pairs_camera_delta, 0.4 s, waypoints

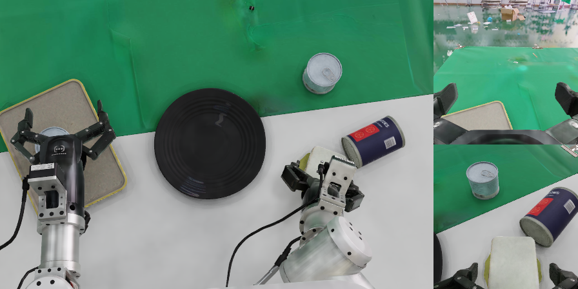R 216 59 1156, 18 -30 94, 93 35 -7, 104. L -272 -82 1015, -10 -87 48, 99 -11 1, 119. Camera 1196, 0 -19 -98

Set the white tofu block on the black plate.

R: position x=+4 y=-1 z=+24 rotation rx=-0.4 ry=+0.5 rz=+0.3 grip=-45
